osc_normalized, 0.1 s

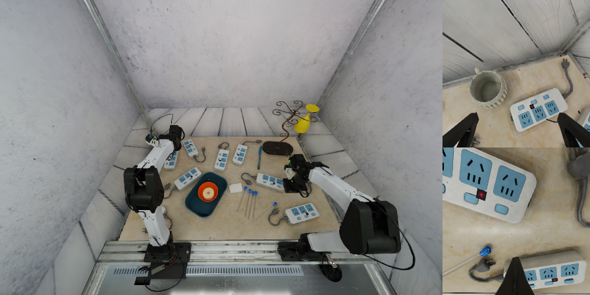R 257 -301 83, 6 -1 -100, 0 -100 1, 0. L 449 415 181, 29 71 -65, 94 -32 7, 95. Camera -55 60 801, 66 0 -75, -1 -100 0

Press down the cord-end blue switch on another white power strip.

[-0.085, -0.026, 0.000, -0.001, 0.008, -0.042, 1.00, 0.000, 0.000, 0.000, 0.000, 0.000, 0.000, -0.99]
